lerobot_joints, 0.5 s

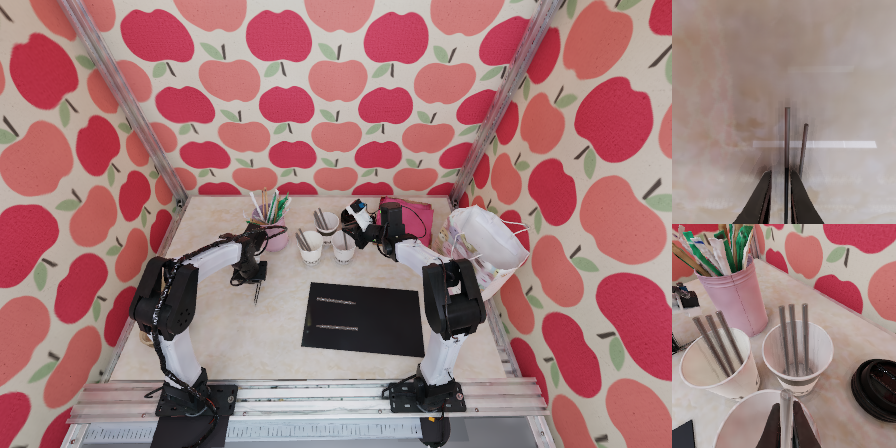R joints 12 106 68 6 -40 -16, 466 -99 147, 51 75 -42, 80 -59 -9, 7. L joints -17 109 71 -47 -2 -18, 344 205 15, 10 1 -99, 0 -100 -1, 13. Camera -114 -48 890, 63 -2 -78, -1 -100 1
{"right_j1.pos": 11.8, "right_j2.pos": 106.2, "right_j3.pos": 67.9, "right_j4.pos": 5.9, "right_j5.pos": -39.6, "right_j6.pos": -16.4, "right_grip.pos": 8, "left_j1.pos": -17.4, "left_j2.pos": 108.9, "left_j3.pos": 70.9, "left_j4.pos": -46.7, "left_j5.pos": -1.6, "left_j6.pos": -17.8, "left_grip.pos": 14}

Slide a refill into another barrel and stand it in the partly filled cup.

{"right_j1.pos": 12.0, "right_j2.pos": 107.7, "right_j3.pos": 65.3, "right_j4.pos": 12.1, "right_j5.pos": -40.7, "right_j6.pos": -16.2, "right_grip.pos": 1, "left_j1.pos": -17.2, "left_j2.pos": 109.2, "left_j3.pos": 70.6, "left_j4.pos": -46.5, "left_j5.pos": -1.7, "left_j6.pos": -17.8, "left_grip.pos": 0}
